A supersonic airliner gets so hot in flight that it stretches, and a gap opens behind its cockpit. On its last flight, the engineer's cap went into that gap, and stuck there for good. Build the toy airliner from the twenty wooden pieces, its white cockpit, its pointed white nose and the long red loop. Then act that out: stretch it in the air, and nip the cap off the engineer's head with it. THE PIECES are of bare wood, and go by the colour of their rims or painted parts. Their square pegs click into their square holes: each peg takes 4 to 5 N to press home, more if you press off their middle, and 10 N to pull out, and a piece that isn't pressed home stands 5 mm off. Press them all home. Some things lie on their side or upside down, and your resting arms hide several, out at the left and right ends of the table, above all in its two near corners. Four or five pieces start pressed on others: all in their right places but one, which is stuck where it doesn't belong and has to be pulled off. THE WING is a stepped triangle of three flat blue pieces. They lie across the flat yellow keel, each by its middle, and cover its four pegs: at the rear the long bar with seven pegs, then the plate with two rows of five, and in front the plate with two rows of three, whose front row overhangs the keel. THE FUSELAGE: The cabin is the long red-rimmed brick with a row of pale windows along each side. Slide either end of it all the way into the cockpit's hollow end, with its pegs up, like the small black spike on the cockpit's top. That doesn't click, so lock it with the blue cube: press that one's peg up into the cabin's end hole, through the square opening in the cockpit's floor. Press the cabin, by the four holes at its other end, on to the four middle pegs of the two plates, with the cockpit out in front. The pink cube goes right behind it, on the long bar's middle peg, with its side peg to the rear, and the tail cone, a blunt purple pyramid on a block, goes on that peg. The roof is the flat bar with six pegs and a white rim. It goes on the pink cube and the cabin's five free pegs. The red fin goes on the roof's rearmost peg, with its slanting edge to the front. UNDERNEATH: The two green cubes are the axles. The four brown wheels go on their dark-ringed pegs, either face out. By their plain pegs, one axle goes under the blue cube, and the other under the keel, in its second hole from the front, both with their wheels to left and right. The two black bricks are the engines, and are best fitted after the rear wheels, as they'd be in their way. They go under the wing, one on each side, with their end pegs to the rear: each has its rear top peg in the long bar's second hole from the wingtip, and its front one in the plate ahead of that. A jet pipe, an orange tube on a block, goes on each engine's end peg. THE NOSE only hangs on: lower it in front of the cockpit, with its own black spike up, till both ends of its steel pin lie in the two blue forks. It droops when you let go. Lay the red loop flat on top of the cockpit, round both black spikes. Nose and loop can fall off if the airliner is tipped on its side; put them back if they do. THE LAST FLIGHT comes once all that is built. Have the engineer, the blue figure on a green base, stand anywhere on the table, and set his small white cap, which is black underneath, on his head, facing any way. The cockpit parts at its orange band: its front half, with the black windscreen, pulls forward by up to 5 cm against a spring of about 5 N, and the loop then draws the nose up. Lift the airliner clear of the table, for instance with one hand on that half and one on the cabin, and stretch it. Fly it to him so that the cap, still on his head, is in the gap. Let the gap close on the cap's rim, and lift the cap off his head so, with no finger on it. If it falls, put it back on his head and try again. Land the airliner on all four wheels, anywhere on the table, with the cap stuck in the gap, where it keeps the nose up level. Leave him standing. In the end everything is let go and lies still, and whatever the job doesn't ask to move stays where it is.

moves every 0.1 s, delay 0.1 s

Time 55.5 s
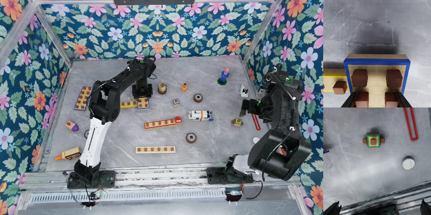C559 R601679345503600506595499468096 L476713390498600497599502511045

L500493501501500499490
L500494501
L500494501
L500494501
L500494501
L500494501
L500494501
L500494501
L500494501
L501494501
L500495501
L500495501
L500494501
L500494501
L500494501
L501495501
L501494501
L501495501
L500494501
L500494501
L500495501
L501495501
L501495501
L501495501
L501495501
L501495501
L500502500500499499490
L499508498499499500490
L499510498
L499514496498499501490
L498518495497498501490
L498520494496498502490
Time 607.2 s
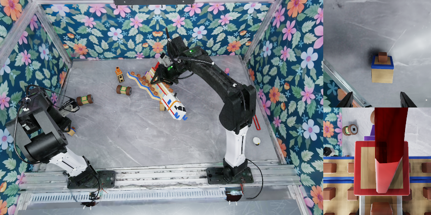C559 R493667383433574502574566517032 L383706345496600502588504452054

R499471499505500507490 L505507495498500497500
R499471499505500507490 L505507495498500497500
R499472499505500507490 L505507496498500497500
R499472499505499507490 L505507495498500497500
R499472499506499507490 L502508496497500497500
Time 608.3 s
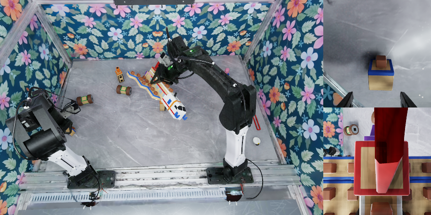C559 R493666383433574502573566516032 L384711344498600499588502452054

R499473498506499506490 L502518496
R499473498506499506490 L502515497499500499500
R499473499506499506490 L503512499500500498500
R499473499506499506490 L503512498
R499473498506499506490 L504513497
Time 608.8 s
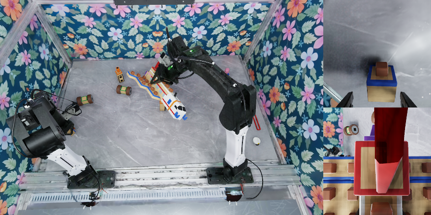C559 R493666383433574502573566516032 L383714345497600500588503452054

R499473498506499506490 L505514496
R499473499506499506490 L505513495498500497500
R499473499506499506490 L505511496
R499473498506499506490 L505510496
R499473499506499506490 L505510495498500497500
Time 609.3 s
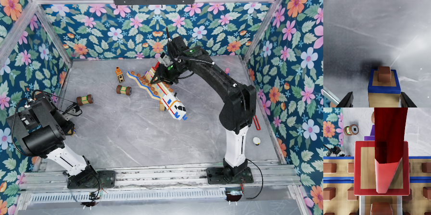C559 R493666383433574502573566516032 L383716345497600501588503452054

R499473498506499506490 L506509495498500497500
R499473499506499506490 L506509494498500497500
R499473499506499506490 L506508494498500497500
R499473499506499506490 L506508495498500497500
R499473498506499506490 L506508495498500497500
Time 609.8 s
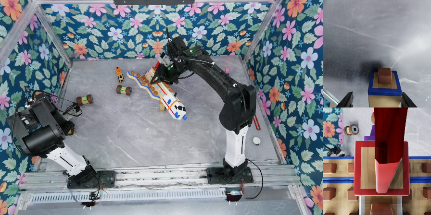C559 R493666383433574502573566516032 L383717345496600501588503452054

R499473499506499506490 L505508495498500497500
R499474499505499506490 L506508494498500497500
R499478499505499506490 L506507494498500497500
R499481500504500505490 L506507494498500497500
R499483500504500505490 L506507495498500497500
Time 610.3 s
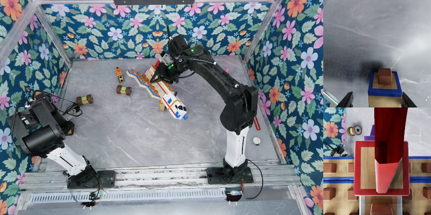C559 R493664383431573503572567518032 L383717345496600501588504452054

R499484500504500504490 L506507495498500497500
R499485500503500504490 L506507495498500497500
R499485499503500504490 L506507495498500497500
R499485499503500504490 L506507495498500497500
R499485499503500504490 L505506495498500497500
R499485499503500504490 L504505497
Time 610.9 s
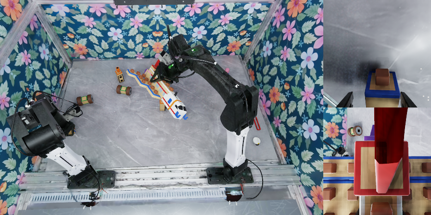C559 R493663383431572503572567518032 L383718344497600500588502452054

R499485499503500504490 L502502499
R499486499503499504490 L502501499
R499491500502499503490 L502501499
R500497501
R500502502
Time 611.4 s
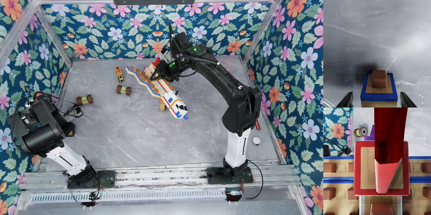C559 R493659382429570505569569520032 L384718344498600499588501452054

R500502502
R500503502
R499503502
R499503502
R499502502 L500500500500500500460
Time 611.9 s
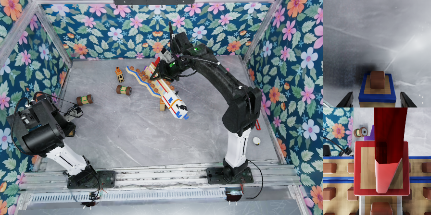C559 R493659382428570505569570520032 L384718344499600499588501452054

R499503502 L500500499500500500460
R499503502 L500500499500500500466
R499503502 L500500500500500500469
R499502502 L500500500500500500469
R499502502 L500500500500500500469
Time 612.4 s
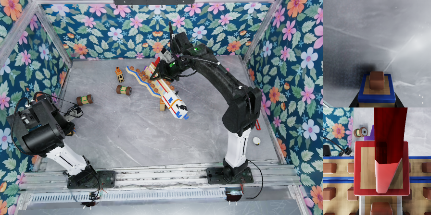C559 R493659382428570505569570520032 L384718344499600499588501452032

R499502502
R499503502
R499503502
R499502502
R500503502
R500503501
R500503501
R500503501
R500503501 L497490503502500501490
R500503501 L495481507504500503490
R500503501 L497470507504500502490
R500503501 L498460508505500501490
R500503501 L504451506507502500490
R500503501 L512448501508505499490
R500503501 L514457497506505498490
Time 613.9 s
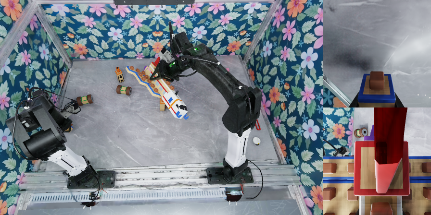C559 R493659382428569505569570520032 L384709346499600504587503452032

R500503501 L522463492507507496490
R500503501 L529468489508508494490
R500503501 L532470487509508494490
R499503501 L537471485511510494490
R499503500 L540473486513511493490
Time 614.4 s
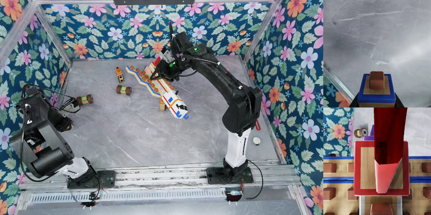C559 R493658383428569505569570520032 L392697343503599514584505446032

R499503500 L537476488513511493490
R499503500 L539476491514511493490
R499503500 L543477494514512492490
R499503500 L540481496513511493490
R499503500 L541481503513510493490
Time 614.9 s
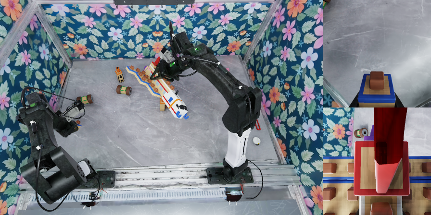C559 R493658383428569505569570520032 L405688338512595529578509438032

R499503500 L542482509512508492490
R499503500 L540483511511507492490
R500503500 L540481512510505491490
R500503500 L540479513510504491490
R500503500 L543477514509504490490
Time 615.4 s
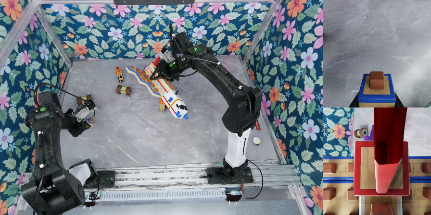C559 R493658383428569505569570520032 L421683340524590537570510430032

R500503500 L533480512508502492490
R500503500 L532478510508501491490
R500503500 L535475508508502490490
R500503500 L542472507509504489490
R500503500 L534474507508503490490
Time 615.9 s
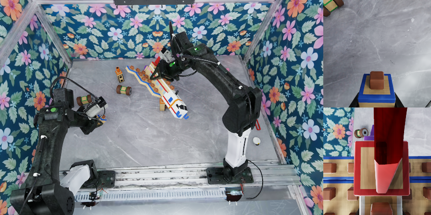C559 R493658383428569505569570520032 L436680342536586537566505425032

R500503500 L533473504507503490490
R500502500 L536472501507503489490
R500502500 L543470498507505487490
L534472500507503489490
R500502500 L532472497505503488490
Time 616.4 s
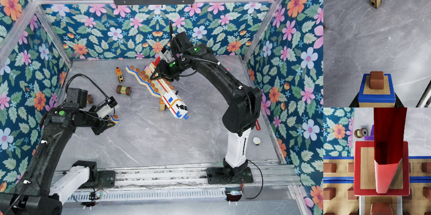C559 R493658383428569505569570520032 L450676339548581534559498419032

R500502500 L534472493504504488490
L540469489504506486490
R500502500 L532470493505505488490
R500502500 L533475497503503490490
L539479499500502492490
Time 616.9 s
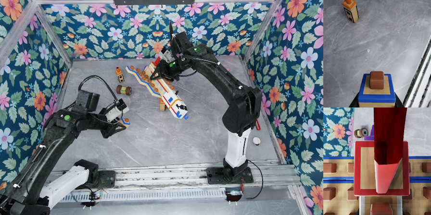C559 R493659383428569505569570520032 L462672334559576527551490415032

L540482500500503493490
R501498495 L541481505502500493490
R501495491501501500490 L541480509504497494490
R502491487 L545478509506497493490
R503486483503502501490 L547474511507496493490
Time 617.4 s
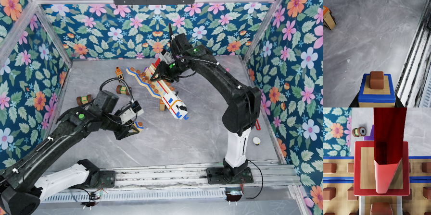C559 R493662382429570504570569519032 L478673329563576515544481412032

R503477480505502502490 L545474515508494492490
R502471480506502503490 L541474516508493492490
R501471484506502503490 L534474516508493492490
R501478490505502502490 L529472516508493492490
R501486492504502501490 L525471515508494492490
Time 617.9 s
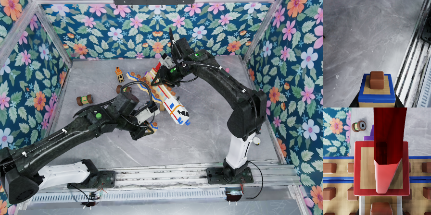C559 R494661376429570503569570519032 L491672329564576515544480412032

R501490493503502500490 L522472513508496492490
R501489493503502500490 L519474512507496493490
R501485493503502501490 L518475511507497493490
R501484494504502501490 L517475510507497493490
R501484494504502501490 L514477510506498494490
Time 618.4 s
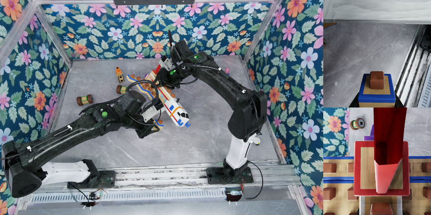C559 R494663375429571502570569518032 L496670330564575517546481413032

R500484494504502501490 L511478510505499495490
R499483494504502501490 L510478510505499495490
R500483495504502501490 L509479509505499495490
R501482496505502501490 L508480507505499496490
R502482496505502501490 L508481506505499496490
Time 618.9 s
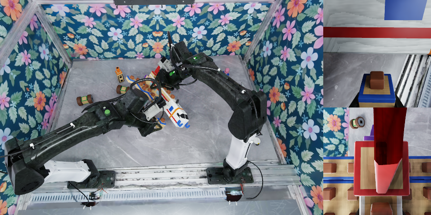C559 R493664374429571501570569518032 L499668332564575518546481413032

R502482496504502501490 L507482506505499496490
R502482496504503501490 L505483507505499495490
R502482496504502501490 L505483506505499496490
R502482496504502501490 L505483506505499495490
R502482496505502501490 L506483505505499495490
R502482496505502501490 L506483506505499495490
R502482496504502501490 L506483506505499495490
R502481497504502501490 L506483506505499495490
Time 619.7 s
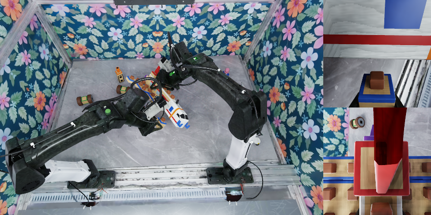C559 R493664374429570501569570518032 L499668332564575517546481413032

R502481497504502501490 L506482506505499495490
R502481497504502501490 L506483505505499495490
R502481497504502501490 L505483506505499496490
R502481497505502501490 L505485506505499496490
R501482497504502501490 L505485506505499496490
R501486497503502501490 L504486506504499496490
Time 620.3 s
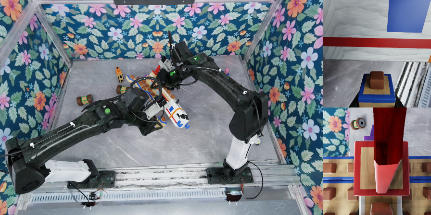C559 R493662374429570503569570519032 L499667332565574518546481413032

R500492499 L504486506504499496490
R500496500 L504486505504499496490
R500496500 L505486504504499496490
R500496500 L505486504504499496490
R500496500 L505486505504499496490
